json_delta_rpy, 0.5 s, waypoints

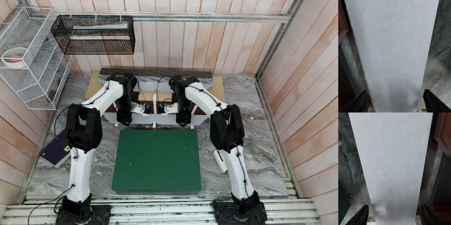R 411 -99 62, 2 0 -100, 100 -6 2, 74. L 423 165 57, -1 1 -100, -100 6 1, 74. Camera -123 -11 898, 56 -2 -83, -2 -100 1

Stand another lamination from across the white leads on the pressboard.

{"right": {"position": {"x": 0.2, "y": -0.3, "z": 0.0}, "rotation": {"roll": -0.1, "pitch": 0.0, "yaw": 0.0}}, "left": {"position": {"x": 0.5, "y": -0.2, "z": 3.4}, "rotation": {"roll": -0.1, "pitch": -0.4, "yaw": 0.0}}}
